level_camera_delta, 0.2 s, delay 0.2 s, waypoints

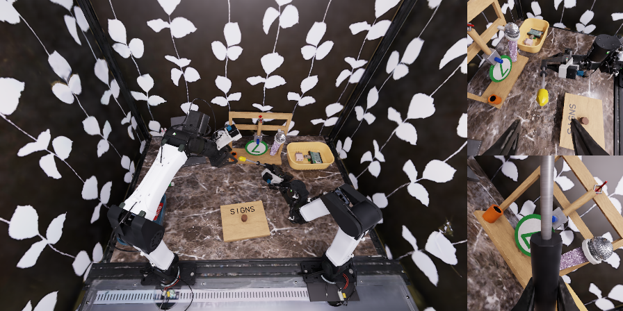R 193 722 532, -35 2 94, 59 -77 24, 22. L 0 549 463, 72 64 27, 35 0 -94, 56. Camera 873, 1 77 64, 100 -1 0

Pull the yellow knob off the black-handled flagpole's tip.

R501498499502500501488 L500500500500500500501
